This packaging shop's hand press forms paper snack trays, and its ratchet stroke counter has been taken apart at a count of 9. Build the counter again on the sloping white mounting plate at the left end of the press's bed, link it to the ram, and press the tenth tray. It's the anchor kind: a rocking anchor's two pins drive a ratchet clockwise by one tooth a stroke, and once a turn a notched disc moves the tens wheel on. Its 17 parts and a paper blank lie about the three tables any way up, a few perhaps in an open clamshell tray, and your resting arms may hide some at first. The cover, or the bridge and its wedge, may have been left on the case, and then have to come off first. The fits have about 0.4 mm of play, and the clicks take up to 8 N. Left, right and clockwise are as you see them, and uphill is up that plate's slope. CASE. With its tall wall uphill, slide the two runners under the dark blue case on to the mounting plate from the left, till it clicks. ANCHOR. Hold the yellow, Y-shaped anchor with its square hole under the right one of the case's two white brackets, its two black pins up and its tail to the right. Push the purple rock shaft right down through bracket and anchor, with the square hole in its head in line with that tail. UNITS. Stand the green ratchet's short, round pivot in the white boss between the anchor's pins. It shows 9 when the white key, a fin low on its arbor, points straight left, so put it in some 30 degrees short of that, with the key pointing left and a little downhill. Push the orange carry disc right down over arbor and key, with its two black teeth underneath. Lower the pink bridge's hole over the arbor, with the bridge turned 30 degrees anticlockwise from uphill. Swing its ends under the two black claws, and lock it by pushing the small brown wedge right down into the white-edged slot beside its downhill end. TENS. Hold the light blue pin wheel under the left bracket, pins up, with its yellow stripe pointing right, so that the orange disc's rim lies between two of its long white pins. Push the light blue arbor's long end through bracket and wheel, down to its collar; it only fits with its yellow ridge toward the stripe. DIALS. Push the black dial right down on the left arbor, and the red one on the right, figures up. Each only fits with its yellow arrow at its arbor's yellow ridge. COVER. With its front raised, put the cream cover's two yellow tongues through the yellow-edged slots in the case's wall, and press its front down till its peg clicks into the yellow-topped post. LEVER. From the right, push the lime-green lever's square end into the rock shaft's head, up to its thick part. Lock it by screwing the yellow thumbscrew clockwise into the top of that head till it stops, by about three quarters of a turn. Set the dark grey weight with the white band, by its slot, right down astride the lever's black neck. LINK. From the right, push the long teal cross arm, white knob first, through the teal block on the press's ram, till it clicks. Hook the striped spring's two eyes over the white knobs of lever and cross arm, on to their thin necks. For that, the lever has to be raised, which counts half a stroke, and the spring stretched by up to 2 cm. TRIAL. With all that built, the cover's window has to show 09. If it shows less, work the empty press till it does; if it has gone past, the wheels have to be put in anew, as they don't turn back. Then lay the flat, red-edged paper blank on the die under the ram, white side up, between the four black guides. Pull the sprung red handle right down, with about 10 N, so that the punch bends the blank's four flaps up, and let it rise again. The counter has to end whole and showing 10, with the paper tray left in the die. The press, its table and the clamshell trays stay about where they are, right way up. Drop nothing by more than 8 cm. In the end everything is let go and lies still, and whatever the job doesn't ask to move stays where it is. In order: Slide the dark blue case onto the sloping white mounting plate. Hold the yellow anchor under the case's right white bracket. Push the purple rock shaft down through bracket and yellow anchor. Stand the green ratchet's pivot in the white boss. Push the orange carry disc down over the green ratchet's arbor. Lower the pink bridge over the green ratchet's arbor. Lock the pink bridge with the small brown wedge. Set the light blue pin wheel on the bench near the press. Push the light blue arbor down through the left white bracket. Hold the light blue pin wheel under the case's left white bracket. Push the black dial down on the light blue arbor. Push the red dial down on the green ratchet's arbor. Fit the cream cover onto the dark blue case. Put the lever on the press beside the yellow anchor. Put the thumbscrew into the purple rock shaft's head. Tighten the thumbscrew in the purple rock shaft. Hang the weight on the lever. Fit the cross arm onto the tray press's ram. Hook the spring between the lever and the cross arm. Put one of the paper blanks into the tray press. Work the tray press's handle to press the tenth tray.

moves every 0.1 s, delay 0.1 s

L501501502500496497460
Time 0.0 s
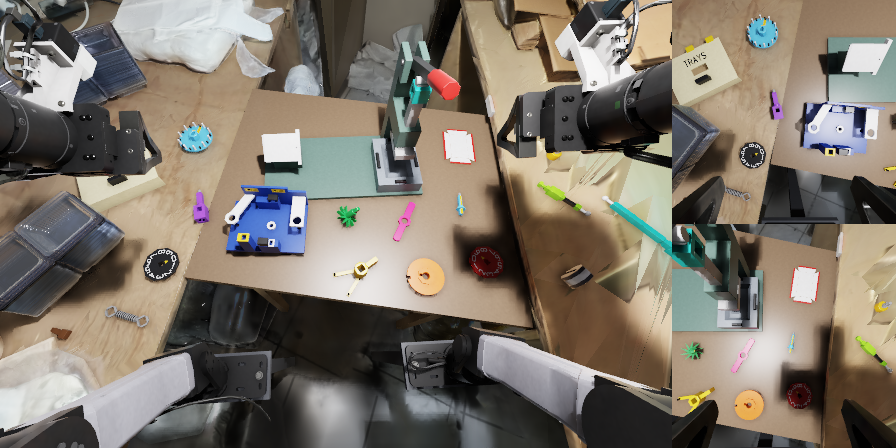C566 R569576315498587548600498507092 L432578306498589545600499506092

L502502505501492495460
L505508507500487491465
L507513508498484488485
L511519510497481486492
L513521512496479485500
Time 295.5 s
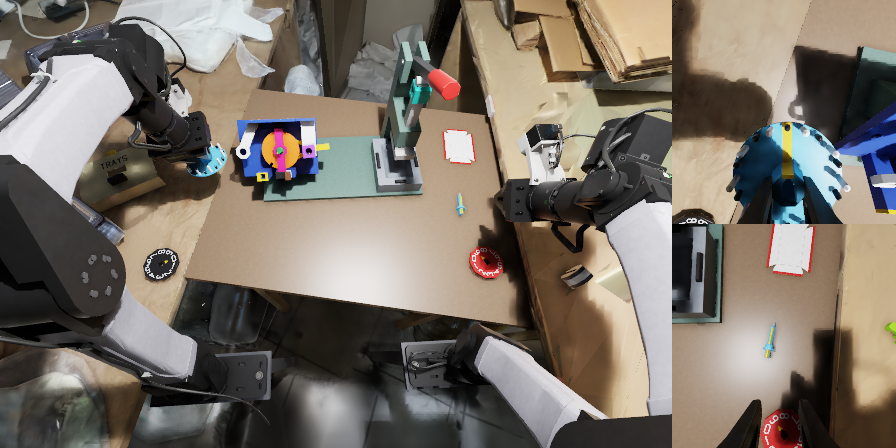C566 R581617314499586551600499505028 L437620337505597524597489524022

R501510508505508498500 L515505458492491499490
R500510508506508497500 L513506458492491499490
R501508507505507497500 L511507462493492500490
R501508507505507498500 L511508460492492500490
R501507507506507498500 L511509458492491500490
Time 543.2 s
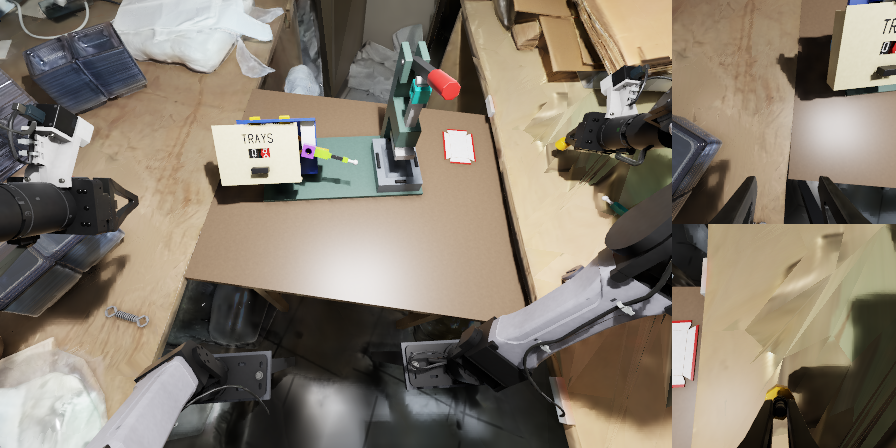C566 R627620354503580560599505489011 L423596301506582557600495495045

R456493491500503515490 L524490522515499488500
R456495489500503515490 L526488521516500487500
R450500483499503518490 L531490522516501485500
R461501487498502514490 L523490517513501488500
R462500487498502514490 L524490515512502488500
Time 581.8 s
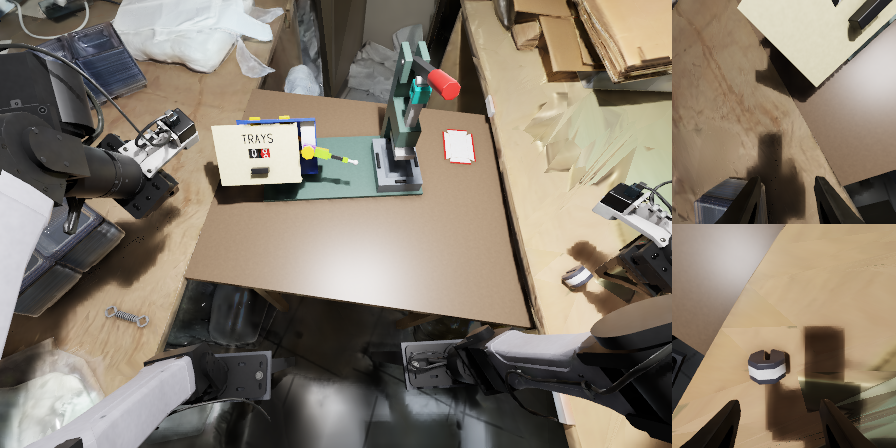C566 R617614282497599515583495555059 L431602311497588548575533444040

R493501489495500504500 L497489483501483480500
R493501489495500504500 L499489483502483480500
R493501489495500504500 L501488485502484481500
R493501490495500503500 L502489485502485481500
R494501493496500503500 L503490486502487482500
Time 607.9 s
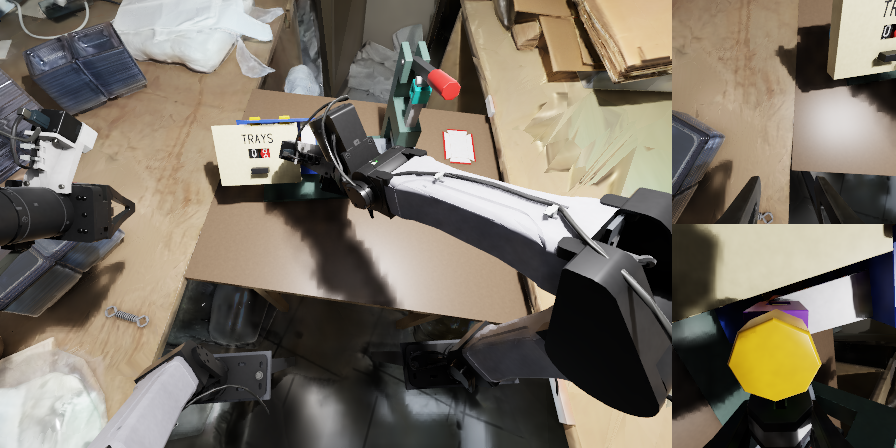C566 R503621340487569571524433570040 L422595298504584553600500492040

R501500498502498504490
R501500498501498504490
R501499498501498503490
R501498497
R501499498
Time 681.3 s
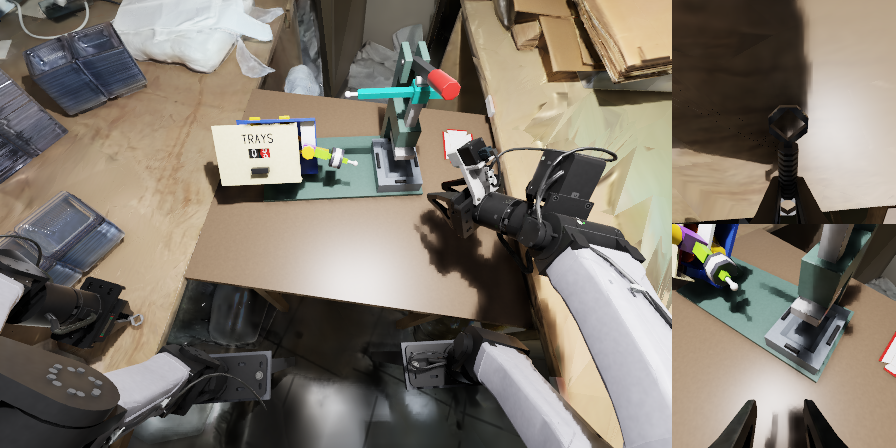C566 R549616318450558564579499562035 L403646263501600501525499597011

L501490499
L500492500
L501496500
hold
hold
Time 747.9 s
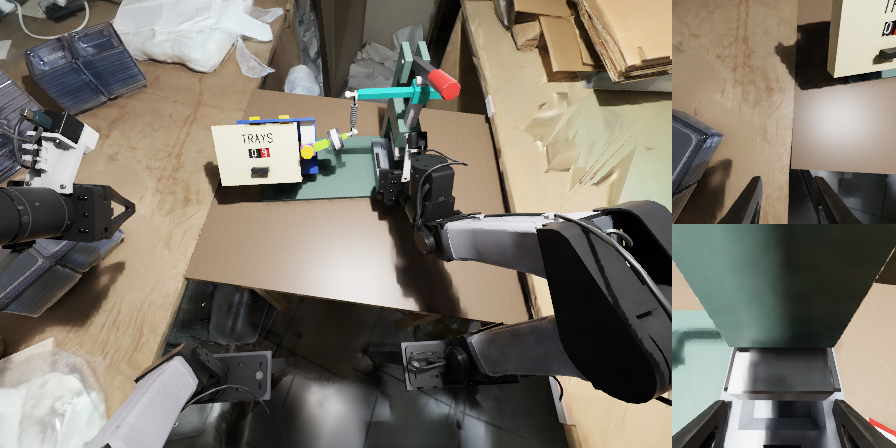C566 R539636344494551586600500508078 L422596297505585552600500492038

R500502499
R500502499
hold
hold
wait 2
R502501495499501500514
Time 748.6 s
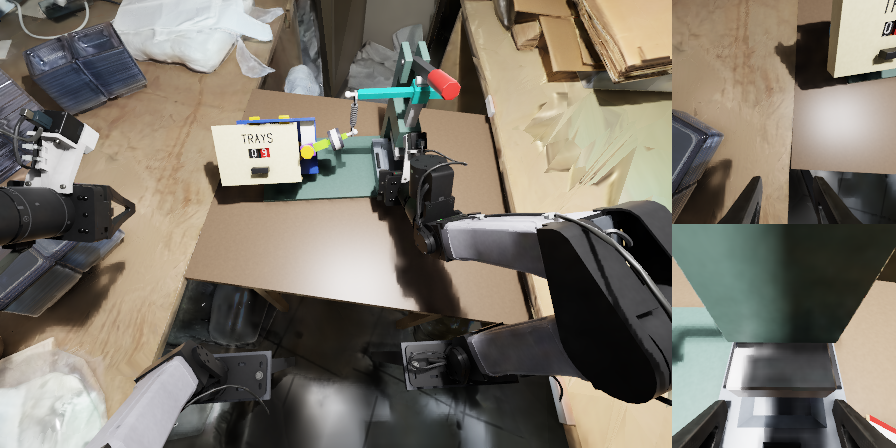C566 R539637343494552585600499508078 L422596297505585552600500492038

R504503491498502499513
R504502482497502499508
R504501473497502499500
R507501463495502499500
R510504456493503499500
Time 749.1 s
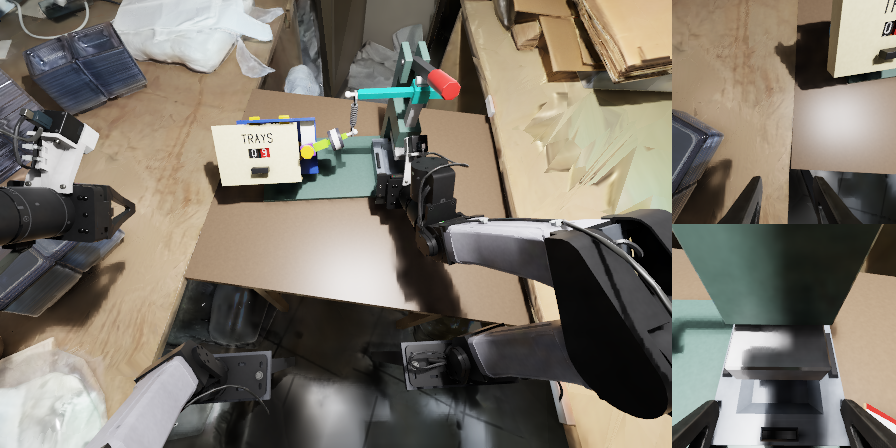C566 R540637340494554584600499508091 L422596297505585552600500492038

R512507456490503499500
R513510456487504500500
R516512459486505500500
R519513460485506500500
R520513462485507500500
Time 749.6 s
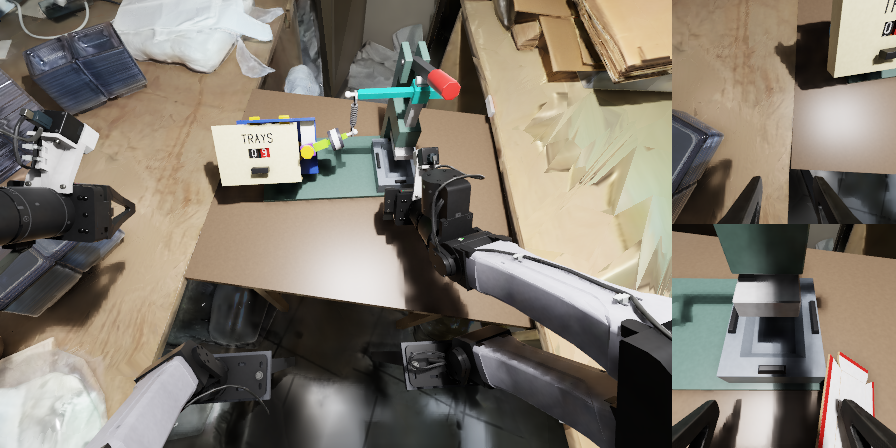C566 R543635329495561579600499507091 L422596297505585552600500492038

R521512465486507500500
R518510469488506501500
R516507472489506501500
R514504476491505502500
R512501479492505502500
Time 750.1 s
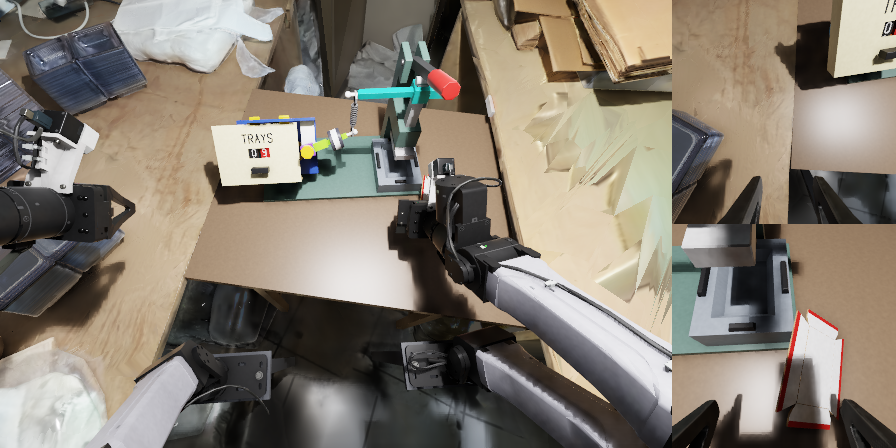C566 R550636319501571571600498501091 L422596297505585552600500492038

R511498483494505502500
R509495486496504502500
R506495491498504502500
R505494492498503502500
R505493493499503501500
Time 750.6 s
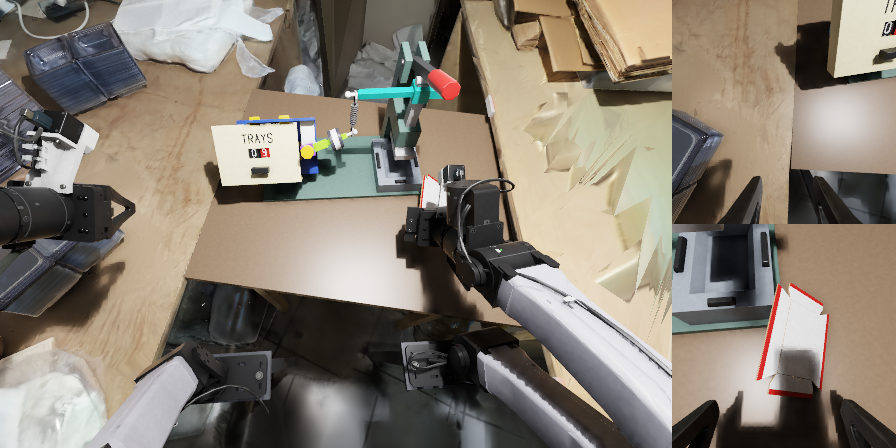C566 R553636314503576565600498498091 L422596297505585552600500492038

R505492495500503502500
R505491496501503502500
R504491499502503501500
R503490501503503501500
R502490502504503501500
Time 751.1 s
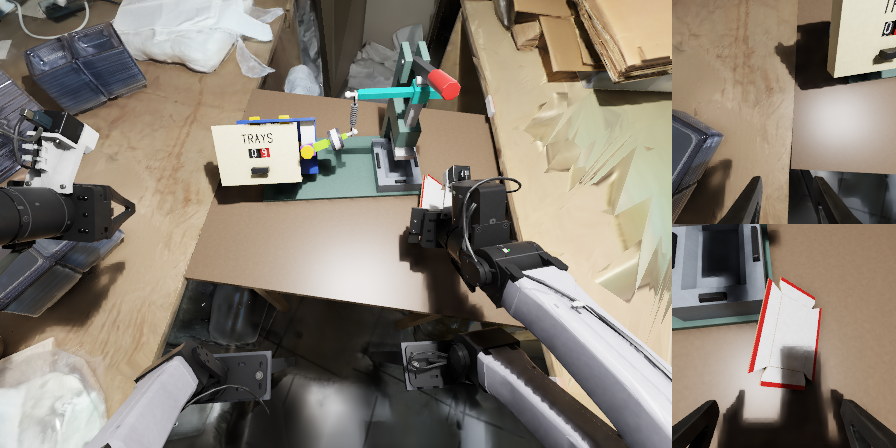C566 R555636313504577564600499496091 L422596297505585552600500492038

R502491502504503501500
R502492501503503501500
R502492501503503501500
R502492501503502501500
R502492501503503501500
R502493501503502501500
R502496500
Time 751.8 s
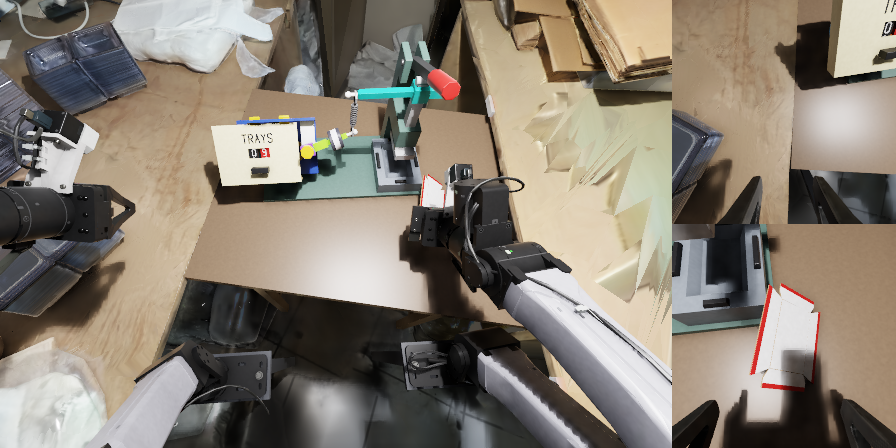C566 R555634313503576565600500495091 L422596297505585552600500492038

hold
hold
R501502499
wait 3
R497499502502500504495
R493498505504500509495
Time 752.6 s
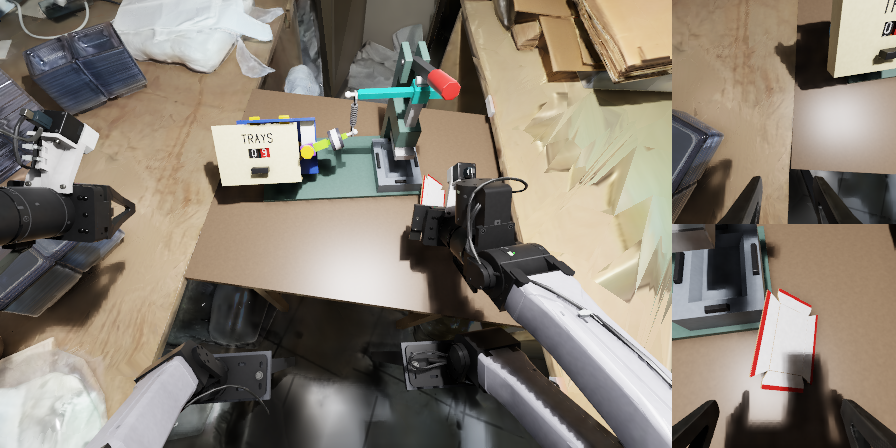C566 R555633313504575566600500494090 L422596297505585552600500492038

R491497506507501515492
R489497507509501520492
R489499505511501524492
R489501504512501527492
R489501503513501528492
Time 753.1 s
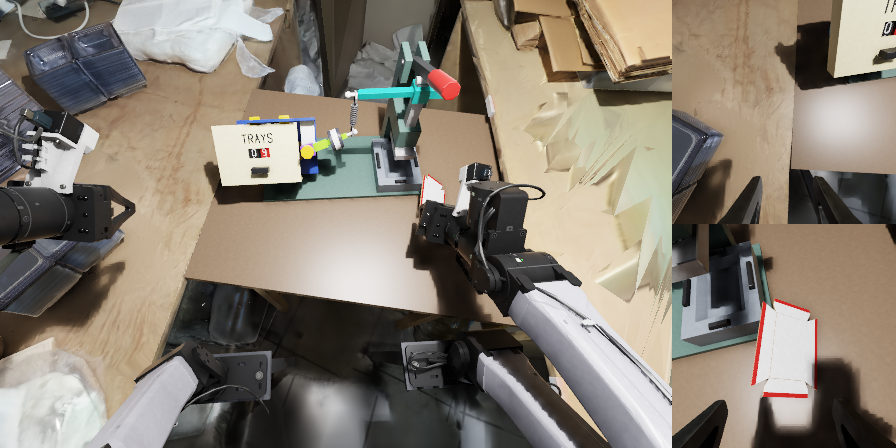C566 R556632314497570571598517487077 L422596297505585552600500492038

R489498504514500528492
R490497505515500526492
R492496505515500525493
R493498504514500520500
R495499504513500516500
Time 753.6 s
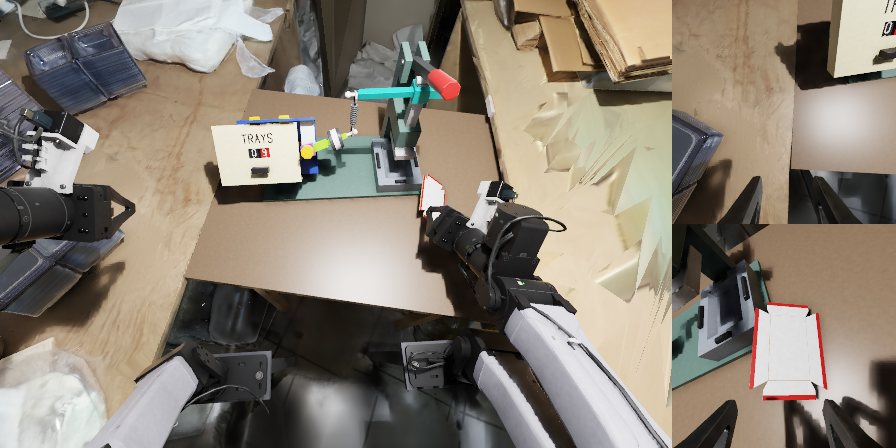C566 R558635314486560579587546481064 L422596297505585552600500492038

R493501505510498510500
R494503504508498506500
R493502504506497504500
R494504501504497502500
R495505500503497501500
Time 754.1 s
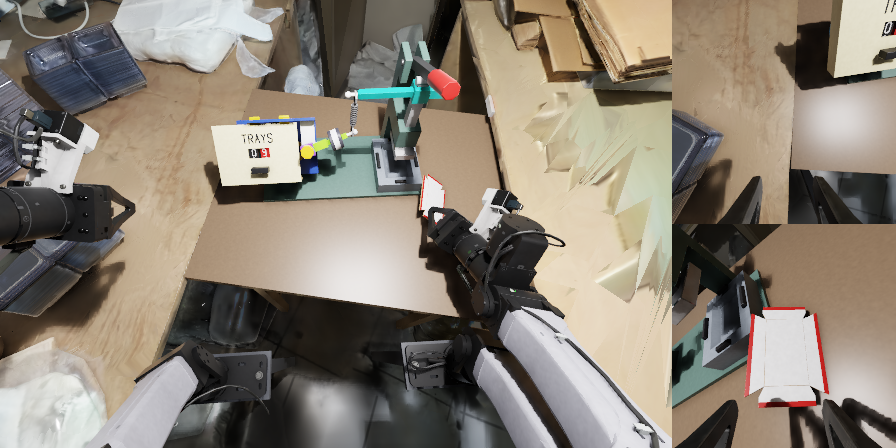C566 R559637315484553583581555480063 L422596297505585552600500492038

R495507500502497501500
R494510497500497501500
R493511496499496501500
R493509495499496501500
R493508496500496501500
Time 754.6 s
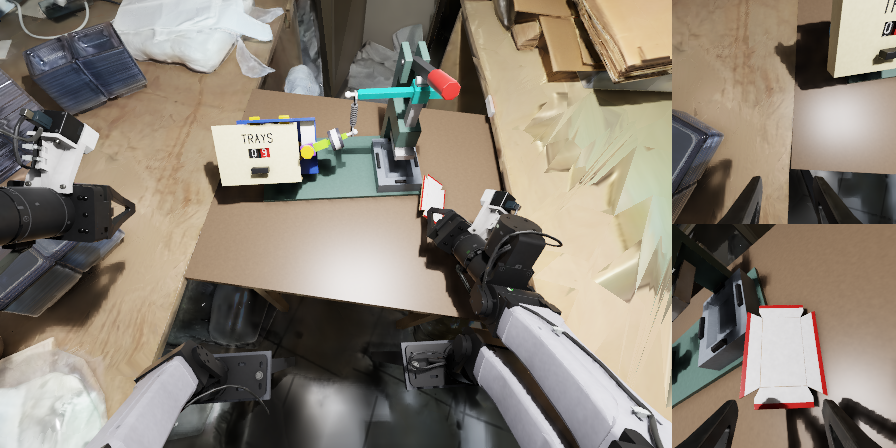C566 R559639315484554582581555480063 L422596297505585552600500492038

R493506496500496501500
R493506496500496501500
R493506496501496501500
R493506496501496501500
R494505497501496501500
R496500500501497501500
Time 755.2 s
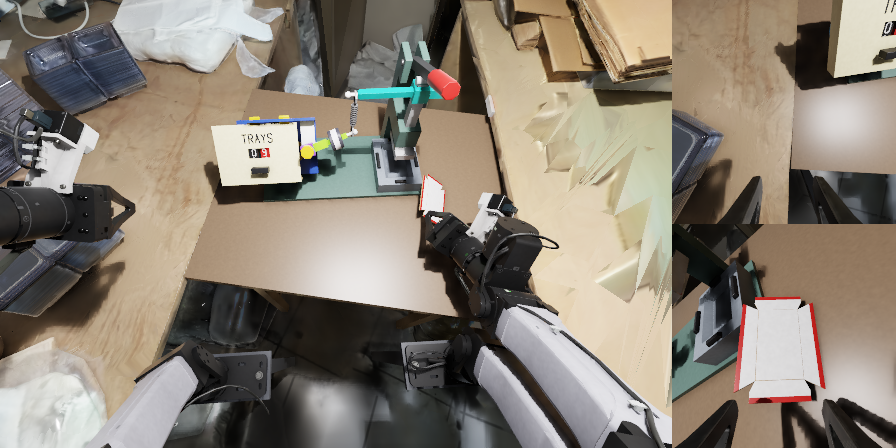C566 R558641314482555581580556480063 L422596297505585552600500492038

R497497502
R499497501
hold
hold
hold
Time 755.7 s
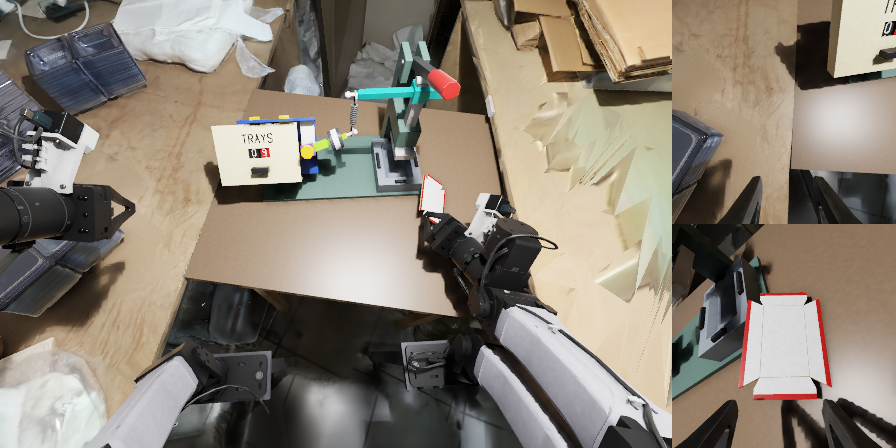C566 R557641314480554582580557482063 L422596297505585552600500492038

hold
R502496505503501499500
R503493509506501498500
R502496510505501499500
R501501509504501499500
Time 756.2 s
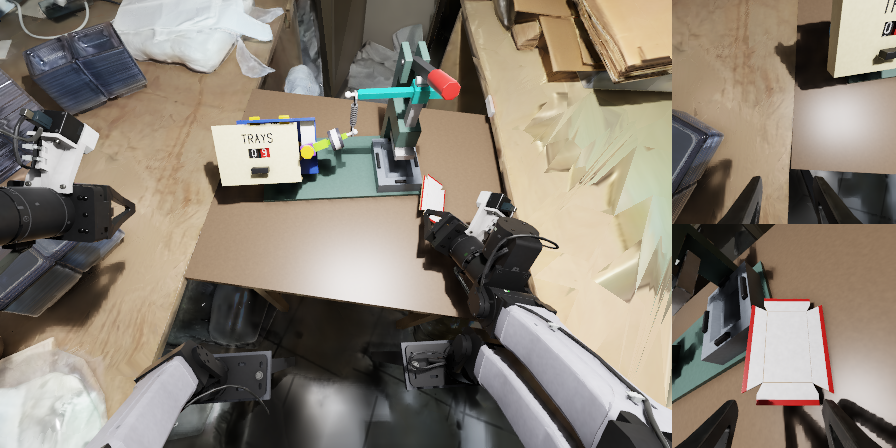C566 R557639315480552583581557484063 L422596297505585552600500492038

R500505507501501499500
R500506505
R500506505500501500500
R498506504
R497507502498501500500
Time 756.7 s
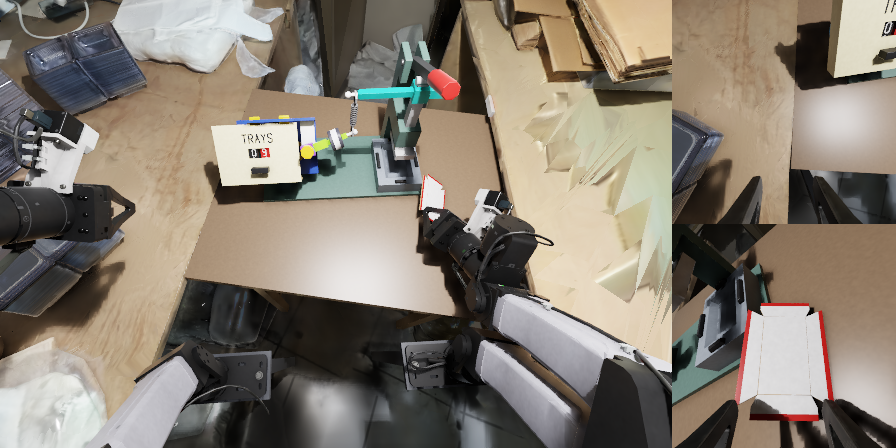C566 R558642317480552583581557484063 L422596297505585552600500492038

R497507500498500500500
R497507499
R499506499
R499504499
R499504498
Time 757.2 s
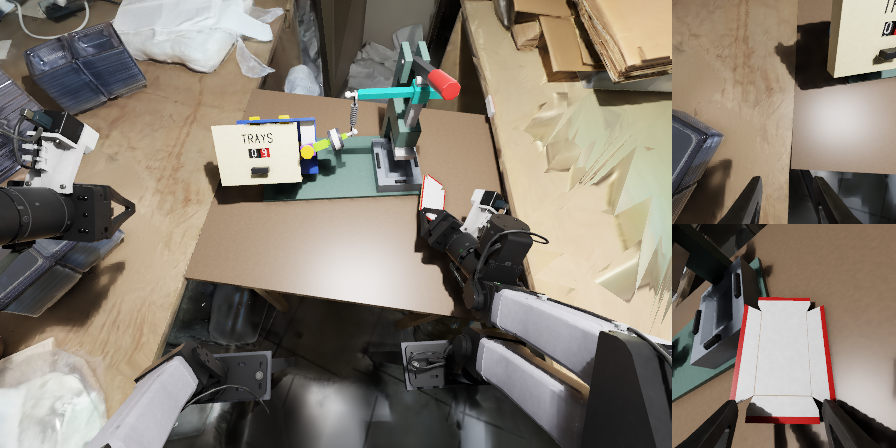C566 R557643318479552582581557485063 L422596297505585552600500492038

R499504498
R499505498
R500504498497501500500
R501503499
R501502499
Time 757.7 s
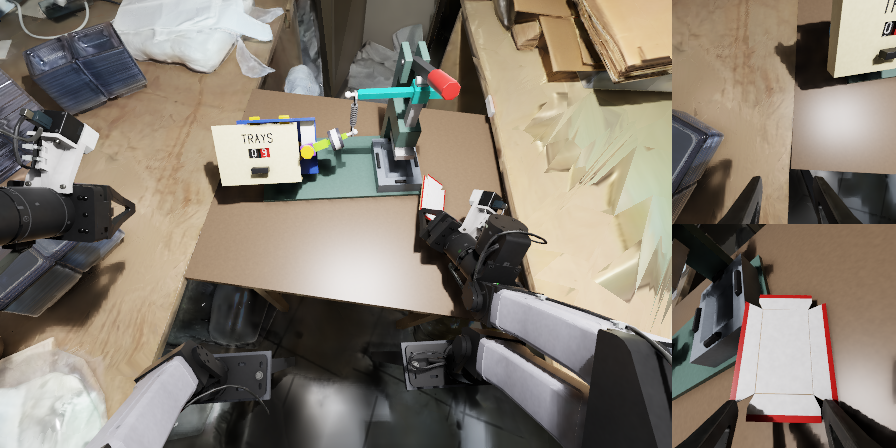C566 R556643317479553582581557485063 L422596297505585552600500492038

R500502499
R500502499
R500502499
hold
hold
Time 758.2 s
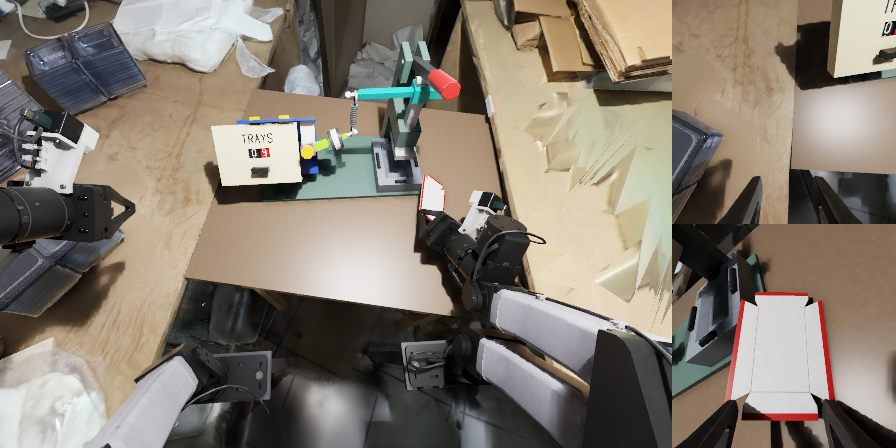C566 R556644317479554582581556483063 L422596297505585552600500492038

hold
hold
hold
hold
hold
hold
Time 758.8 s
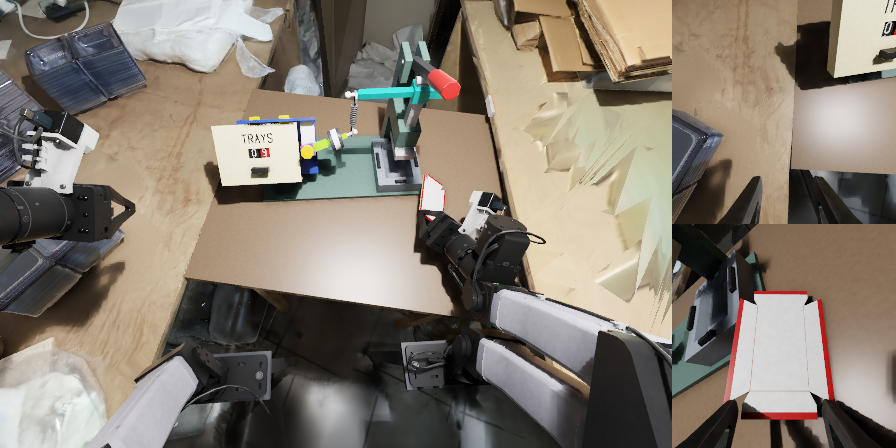C566 R556644317479554581581556483063 L422596297505585552600500492038

hold
hold
R500499501501500500495
R500499501501500500495
R500498501501500500493
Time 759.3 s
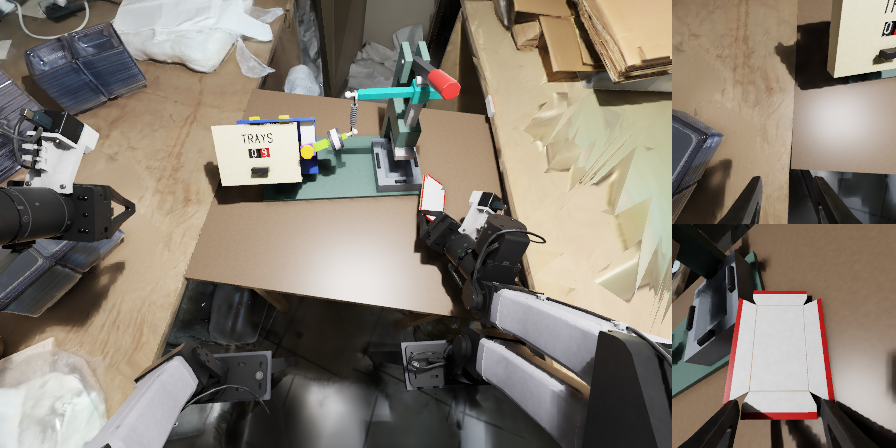C566 R556644317479555581581556483060 L422596297505585552600500492038

R500498501501500500493
R500498501501500500493
R500498501501500500493
R500498501501500500493
R501498501501500500495
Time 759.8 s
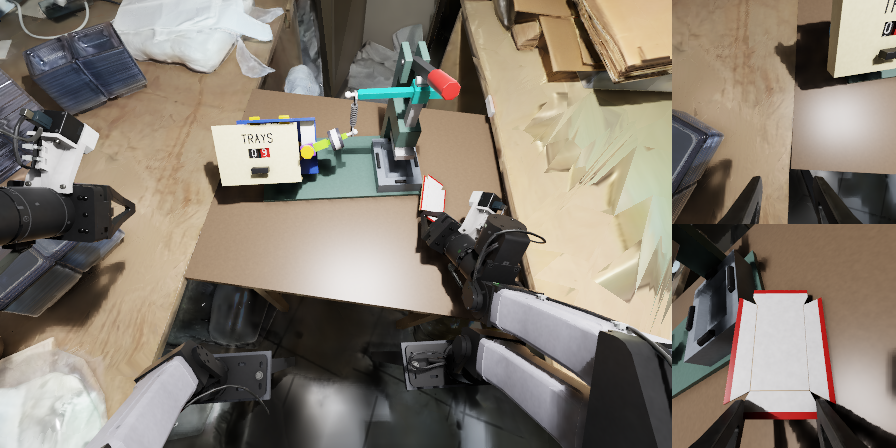C566 R556644317479555581581556483052 L422596297505585552600500492038

R501498501501500500495
R500501498498500500506
R498504495496499500500
R499501495496499500500
R500497496497499500500
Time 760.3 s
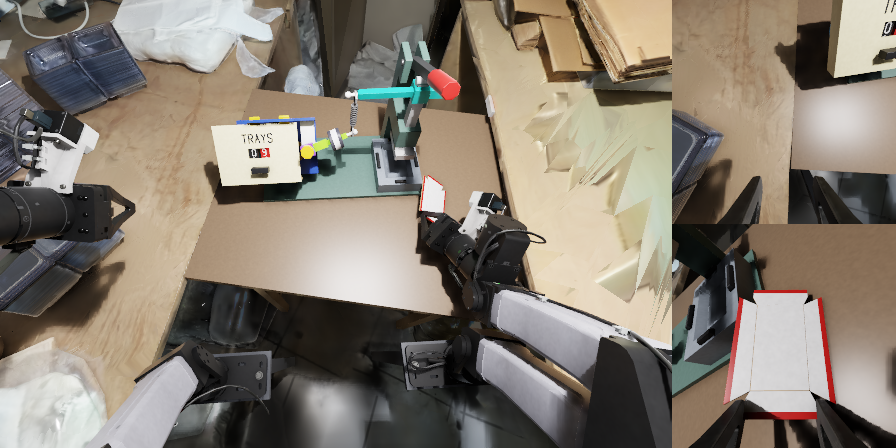C566 R556644316479555581581556482052 L422596297505585552600500492038

R502491501500500500500
R502487504503500499500
R502491504
R502496502
R501499501
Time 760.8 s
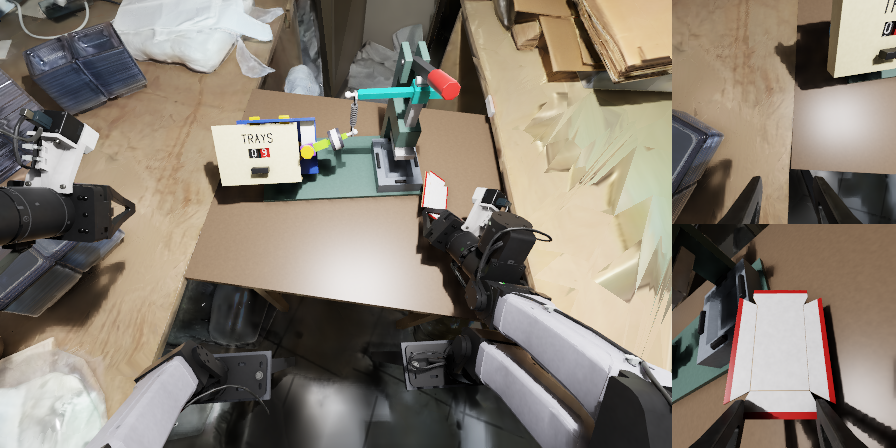C566 R556641317479554582581556483052 L422596297505585552600500492038

hold
hold
hold
R502499501
hold
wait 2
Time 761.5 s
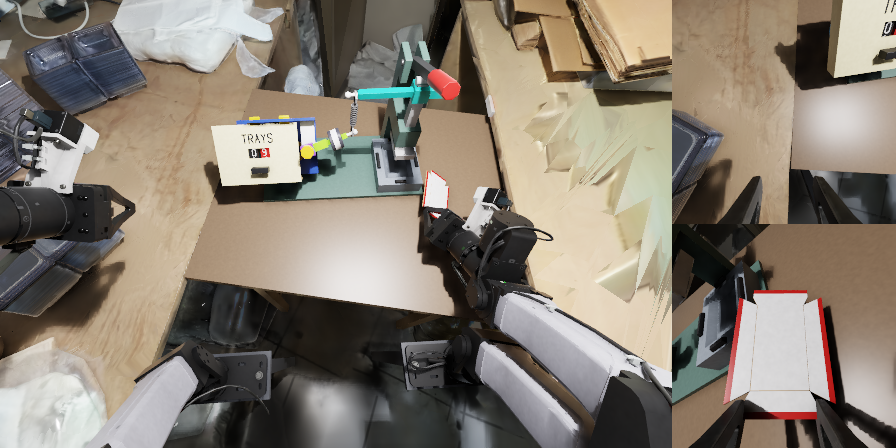C566 R557641317480554582581556483052 L422596297505585552600500492038

hold
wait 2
R500503498498499496500
R502506497496498493500
R503505497496497488500
R505503499496496484500
